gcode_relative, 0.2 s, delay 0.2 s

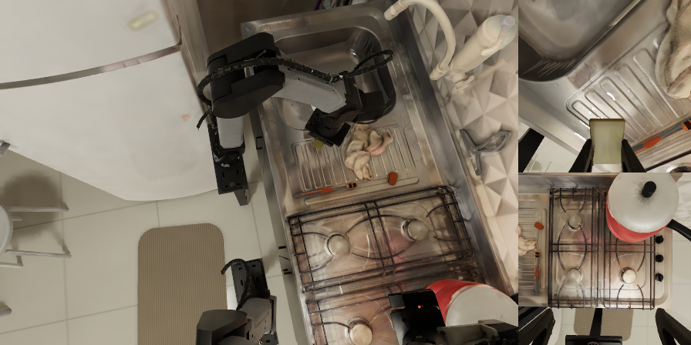R 275 -241 398, 45 2 -89, 2 -100 -1, 93. L 267 190 126, 0 0 -100, 75 -66 0, 27. Camera 39 -69 940, 5 23 -97, 98 -19 0

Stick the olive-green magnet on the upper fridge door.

T2 G91 G1 X-19.3 Y10.0 Z10.5 A2.0 B3.2 C-5.1 S22.5
